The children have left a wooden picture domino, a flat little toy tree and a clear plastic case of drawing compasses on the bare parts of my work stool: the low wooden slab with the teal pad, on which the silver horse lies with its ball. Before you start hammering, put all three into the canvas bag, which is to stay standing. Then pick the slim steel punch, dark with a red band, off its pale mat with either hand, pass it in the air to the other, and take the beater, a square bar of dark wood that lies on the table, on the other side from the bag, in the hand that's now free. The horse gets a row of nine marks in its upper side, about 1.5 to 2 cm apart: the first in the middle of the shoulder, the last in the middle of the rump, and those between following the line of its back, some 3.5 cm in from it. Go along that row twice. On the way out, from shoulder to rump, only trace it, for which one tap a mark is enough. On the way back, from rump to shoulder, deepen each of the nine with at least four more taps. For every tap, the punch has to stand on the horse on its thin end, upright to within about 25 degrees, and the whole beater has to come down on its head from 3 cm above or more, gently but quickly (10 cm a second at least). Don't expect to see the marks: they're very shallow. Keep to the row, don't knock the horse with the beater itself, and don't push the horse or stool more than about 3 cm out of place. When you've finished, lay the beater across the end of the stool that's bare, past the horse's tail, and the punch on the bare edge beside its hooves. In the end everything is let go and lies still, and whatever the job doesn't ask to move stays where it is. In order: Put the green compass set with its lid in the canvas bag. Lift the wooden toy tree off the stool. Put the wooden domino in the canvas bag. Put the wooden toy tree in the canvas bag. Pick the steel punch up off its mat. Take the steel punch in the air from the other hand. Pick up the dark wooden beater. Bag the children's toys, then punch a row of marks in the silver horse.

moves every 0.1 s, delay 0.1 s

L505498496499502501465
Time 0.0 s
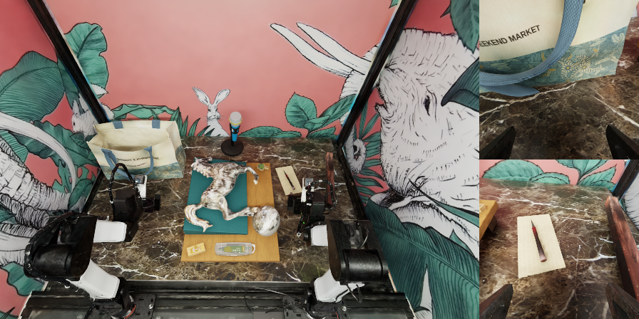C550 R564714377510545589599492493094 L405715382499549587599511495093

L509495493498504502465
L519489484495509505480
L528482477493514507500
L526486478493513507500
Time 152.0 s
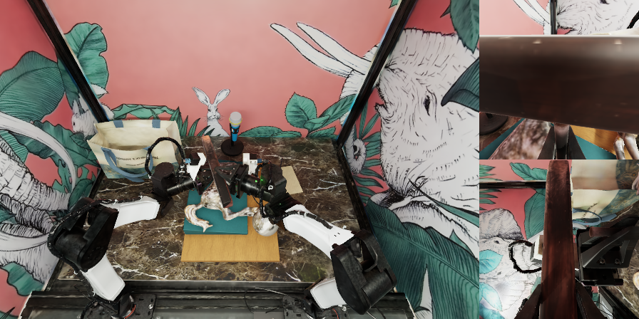C550 R479660363411503545502600495031 L482676378589507544545496411009

R502516498 L501509497
R502495498 L501506497
R502481498496501498490 L501506497
R502467498497501498490 L501506497
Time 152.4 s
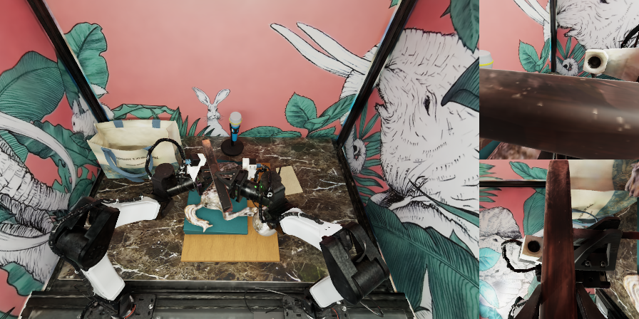C550 R479664363410501544500600498031 L482677378589507544545496411009

R503456496 L501507497
R504455496 L500507497
R504490496496500498490 L500506498
R503526497494500497490 L500506499
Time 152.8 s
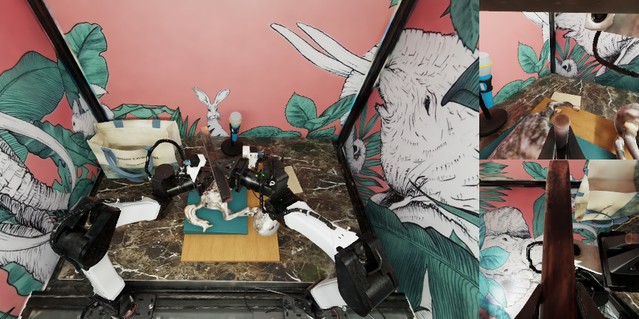C550 R479648363411497545498600502031 L482677378590506544544497410009

R502554498493500496490 L501506499
R501565499493501496490 L500506499
R501563500495501497490 L500506499
R501555499 L500506500
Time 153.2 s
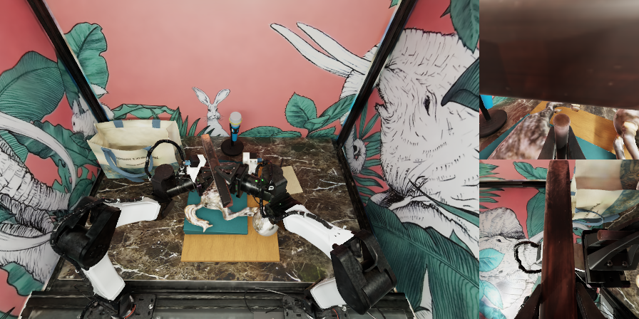C550 R479659363410502544501600497031 L482677377590505543543497410009

R502518498 L500506499
R502495497 L500506500
R503481498496500498490 L500506499
R503467498497500498490 L500506499
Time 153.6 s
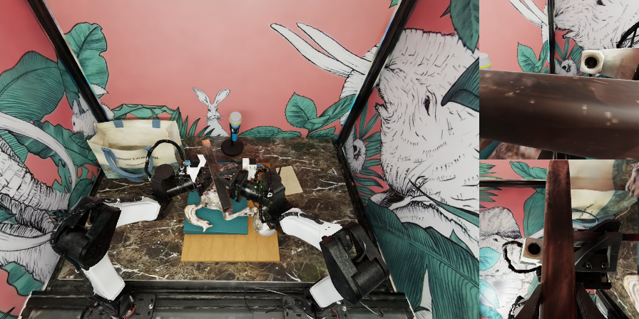C550 R479664363410500544500600499031 L482677377590506543543497410009

R503456497 L500506499
R503455496 L500506500
R503490496496501497490 L500506499
R503526496494501496490 L500506499
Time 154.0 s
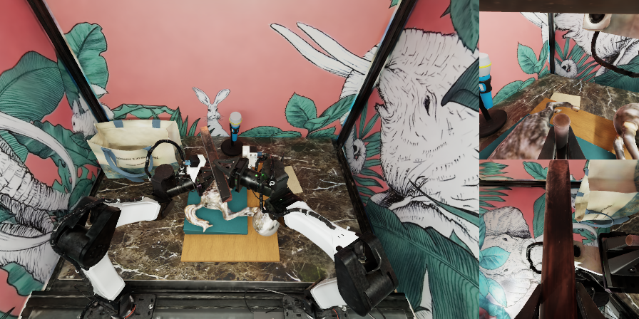C550 R479648363410497544498600502031 L482677377590506543543497410009

R502554497493501496490 L500505499
R502566498493501496490 L500505500
R501563500496500497490 L500505500
R502555500 L500505500
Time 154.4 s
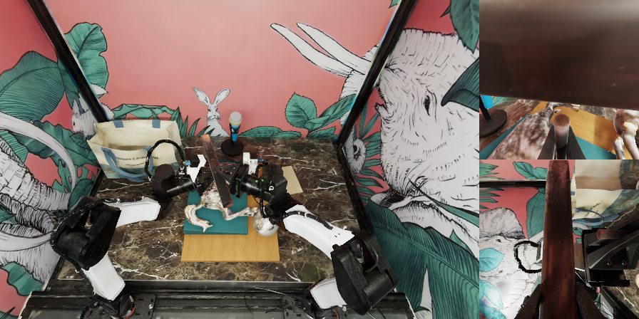C550 R479659363410502544501600497031 L482677377590506543543497410009

R502518498 L500505499
R503495498 L500504499
R503481498496501498490 L500504499
R503467498496501498490 L500504500
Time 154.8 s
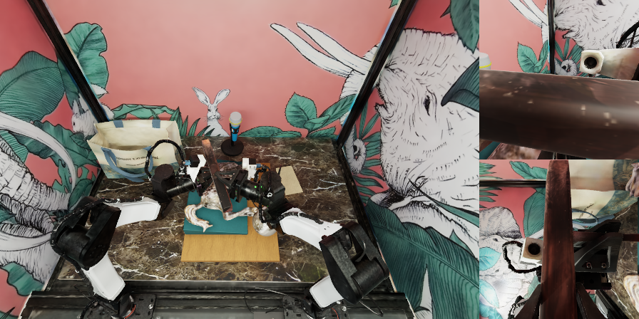C550 R479664363410500544500600499031 L482677377590506543543497410009

R503456497 L500504500
R503455496 L500504500
R503490496496501497490 L501504499
R503526497494501496490 L500504499
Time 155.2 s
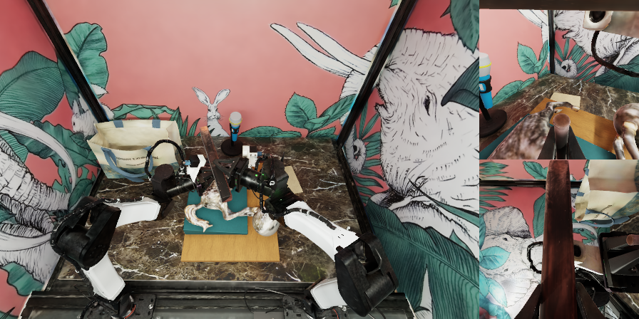C550 R479647363410497544498600502031 L482677377590506543543497410009

R502555498493501496490 L500504500
R502566499493500496490 L500503500
R501564500496500497490 L500503499
R502555499 L500504500
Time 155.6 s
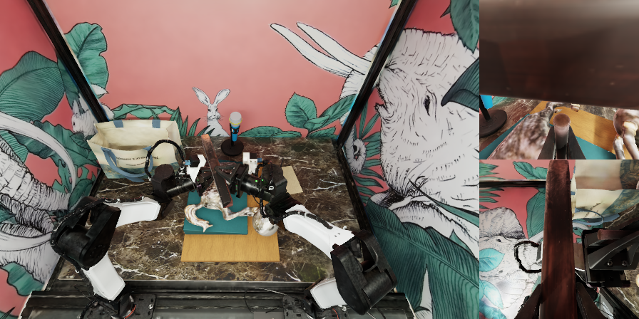C550 R479659363410502544501600497031 L482677377590505543543497410009

R502518498 L500503500
R503495498 L500503500
R503481498496501498490 L500503500
R503467498496501498490 L500503500
